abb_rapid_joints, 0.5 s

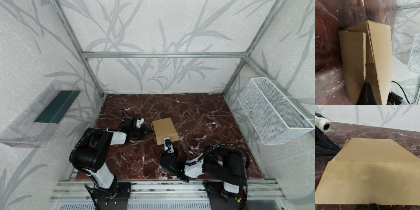R joints 73 112 34 46 56 25, 245 4 52, 93 19 -31, 21 -98 4, 0. L joints -13 101 36 20 48 -51, 323 97 60, 29 -84 -47, 12 -46 88, 0. Camera -49 60 798, 64 0 -77, -1 -100 0
T_ROB_R: MoveAbsJ [73.0,111.8,33.7,46.3,56.4,25.1], vmax, fine, tool0;
T_ROB_R: g_MoveTo 0.0;
T_ROB_L: MoveAbsJ [-12.7,100.9,36.5,19.7,48.0,-51.4], vmax, fine, tool0;
T_ROB_L: g_MoveTo 0.0;

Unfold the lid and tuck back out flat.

T_ROB_R: MoveAbsJ [67.6,103.8,38.6,43.8,52.1,17.2], vmax, fine, tool0;
T_ROB_L: MoveAbsJ [-12.8,101.0,36.7,18.1,47.9,-51.4], vmax, fine, tool0;
